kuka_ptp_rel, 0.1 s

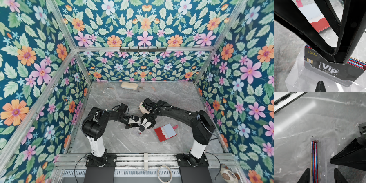R joints 47 104 78 -52 -28 -95, 199 19 112, -24 44 -86, 62 76 21, 36. L joints -22 106 46 -18 60 74, 225 59 51, -23 -84 -50, -97 25 2, 0. Camera -110 62 911, 62 0 -78, 0 -100 0

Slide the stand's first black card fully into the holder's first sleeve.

R: GRIP(37.2)
L: PTP_REL {A1 0.20, A2 0.19, A3 0.28, A4 -0.46, A5 0.06, A6 0.39}
